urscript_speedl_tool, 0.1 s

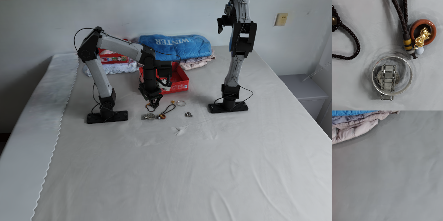R 330 555 1380, -8 88 46, 99 2 12, 92. L -74 765 1028, 0 100 0, 55 0 -84, 71. Camera 856, 0 62 78, 100 0 0

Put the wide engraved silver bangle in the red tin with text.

speedl(in_tool([0.000, 0.000, 0.000, 0.00, 0.00, 0.00]), a=5) # right
rq_move(0) # right
speedl(in_tool([-0.008, 0.004, 0.021, 0.07, -0.10, 0.02]), a=5) # left
rq_move(58) # left
